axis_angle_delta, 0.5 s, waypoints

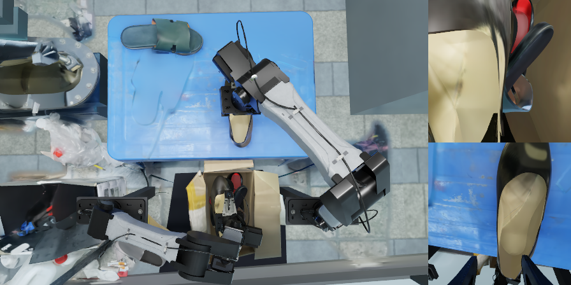R 292 -50 110, -3 16 -99, 7 -98 -16, 51. L -67 -47 -276, 10 1 -99, 4 -100 0, 4. Camera 157 -5 858, 5 1 -100, 0 -100 -1

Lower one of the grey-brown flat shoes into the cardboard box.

right position: 0.1 0.0 0.0; rotation: 0.62 -0.78 0.00 0.2; gripper: 5.0
left position: 0.5 0.9 -0.8; rotation: 0.74 -0.13 0.66 1.5; gripper: 0.0
